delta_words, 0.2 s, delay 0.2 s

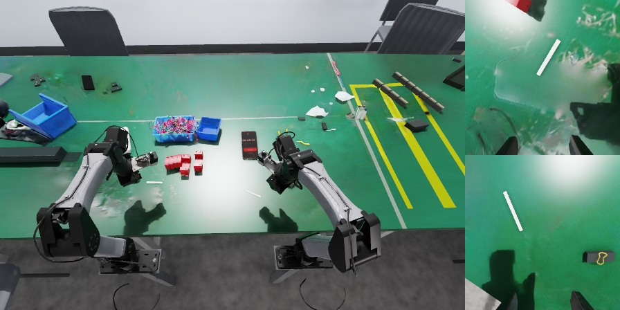R 166 849 404, -12 97 20, 72 -5 69, 47. L -364 854 434, 2 98 20, 47 16 -87, 45. Camera 989, 0 85 52, 100 0 0

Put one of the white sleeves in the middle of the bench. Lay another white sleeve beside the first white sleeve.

R left 56 down 78 away 5 tipnear 3 ccw 19 tipright 6 close 13 L right 18 down 73 away 25 tipnear 4 cw 30 tipleft 6 close 11
